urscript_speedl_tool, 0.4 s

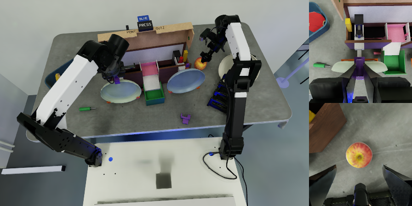R 281 708 668, -20 97 16, 63 0 77, 84. L -168 568 443, -10 88 46, 98 2 19, 12. Camera 819, -1 88 47, 100 1 0

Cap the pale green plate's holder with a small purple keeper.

speedl(in_tool([0.000, 0.000, 0.000, 0.00, 0.00, 0.00]), a=5) # right
rq_move(6) # right
speedl(in_tool([-0.010, 0.000, 0.020, 0.00, 0.00, 0.00]), a=5) # left
rq_move(255) # left
